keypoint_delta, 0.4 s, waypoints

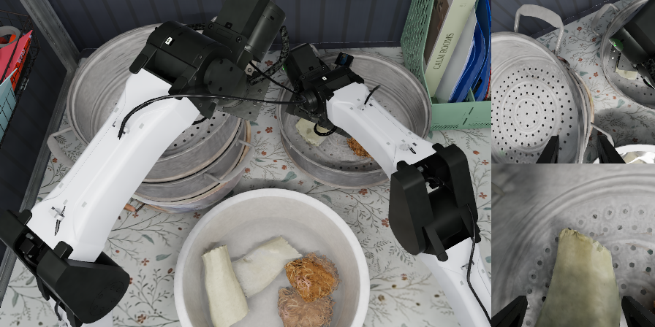R 98 769 544, 17 86 48, 88 8 -47, 92. L -72 520 419, -3 82 57, 92 25 -31, 38. Camera 793, -9 87 49, 99 10 0

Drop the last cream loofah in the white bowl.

R501500501498499502505500497 L501506502495501499503503495
